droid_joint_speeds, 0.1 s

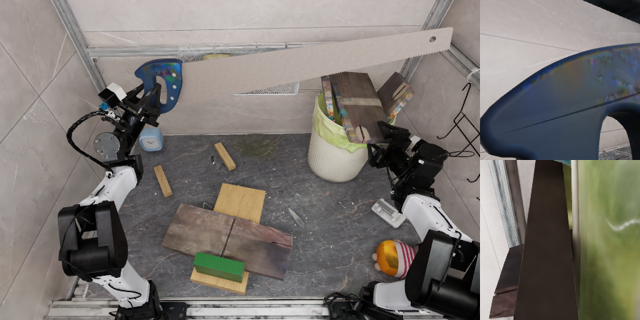R joints -21 79 47 30 -34 91, 433 -370 310, 97 23 -2, -3 3 -100, 80. L joints 9 94 67 75 37 -28, 439 266 490, 62 -51 59, -59 -80 -7, 27. Camera -134 34 876, 64 1 -77, 0 -100 -2

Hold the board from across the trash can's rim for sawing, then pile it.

[0.00, 0.01, 0.00, 0.01, 0.00, 0.00, 0.15, 0.00, 0.00, 0.00, 0.00, 0.00, 0.00, 1.00]
